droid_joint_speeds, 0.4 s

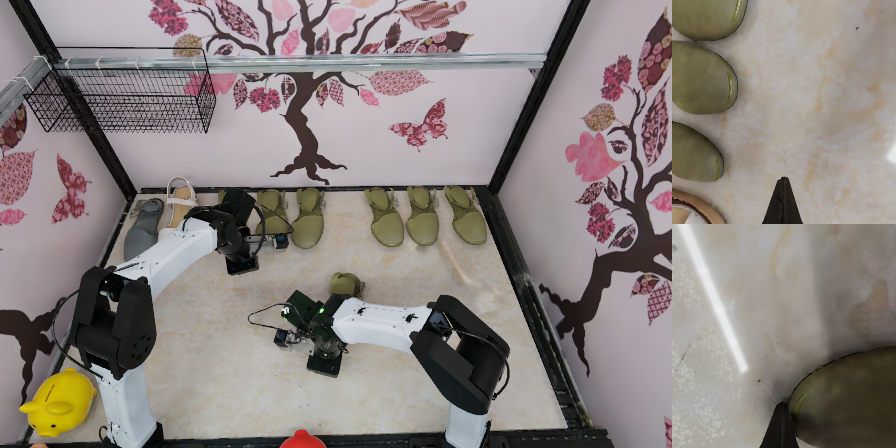R joints 54 103 63 -44 0 -22, 195 -38 19, 6 8 -100, 97 -24 4, 0. L joints -22 112 91 -50 1 57, 417 145 94, 30 -11 -95, -94 -23 -27, 0. Camera -124 -50 884, 64 -2 -77, -3 -100 1

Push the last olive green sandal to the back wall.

[-0.11, 0.06, 0.08, 0.00, 0.00, -0.13, 1.00, 0.00, 0.00, 0.00, 0.00, 0.00, 0.00, 1.00]
